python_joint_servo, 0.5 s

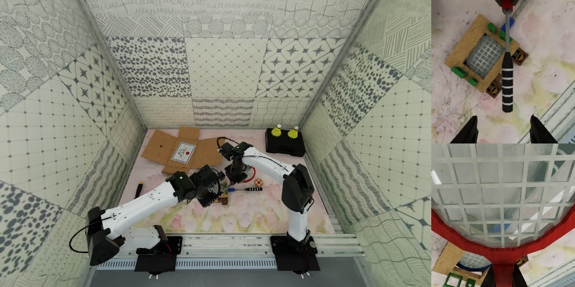R joints 42 113 98 -75 -6 93, 267 -43 102, -11 6 -99, -78 -62 4, 16. L joints -55 72 64 -59 -2 -2, 173 78 170, 24 -31 -92, -79 -61 0, 49. Camera -94 53 859, 63 0 -77, 0 -100 0
right.servo_j([0.731, 1.980, 1.707, -1.310, -0.112, 1.630])
right.gripper.move(0.016)
left.servo_j([-0.952, 1.253, 1.125, -1.030, -0.037, -0.029])
left.gripper.move(0.049)

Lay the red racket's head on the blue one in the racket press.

right.servo_j([0.731, 1.945, 1.706, -1.305, -0.114, 1.641])
right.gripper.move(0.000)
left.servo_j([-0.952, 1.253, 1.125, -1.030, -0.037, -0.033])
left.gripper.move(0.050)
